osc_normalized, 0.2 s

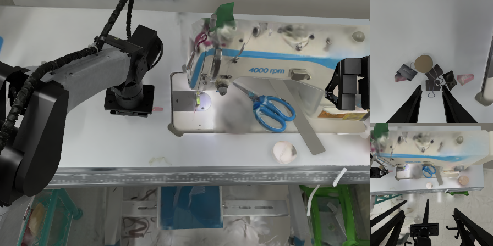R 277 -300 320, 46 -1 -89, -1 -100 0, 93. L 435 51 17, 18 -1 -98, -8 -100 -1, 39. Camera 5 2 691, 51 -10 -86, -4 -100 9

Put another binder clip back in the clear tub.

[0.000, 0.000, 0.000, 0.000, 0.000, 0.000, -1.00, -0.003, 0.004, -0.002, 0.004, 0.002, 0.001, 0.67]
